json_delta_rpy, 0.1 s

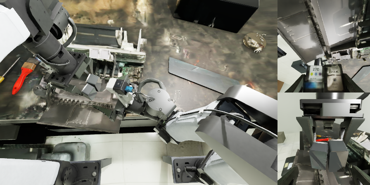R 238 100 158, 36 93 0, 93 -36 1, 92. L 266 153 169, -12 -23 -97, 92 -40 -2, 64. Camera 66 -4 568, 38 -2 -92, -4 -100 1

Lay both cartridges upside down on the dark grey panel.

{"right": {"position": {"x": 2.7, "y": 5.3, "z": -5.0}, "rotation": {"roll": -0.6, "pitch": 0.8, "yaw": -0.2}}, "left": {"position": {"x": -0.3, "y": 0.0, "z": 0.1}, "rotation": {"roll": 0.0, "pitch": 0.1, "yaw": 0.2}, "grip": 0.65}}
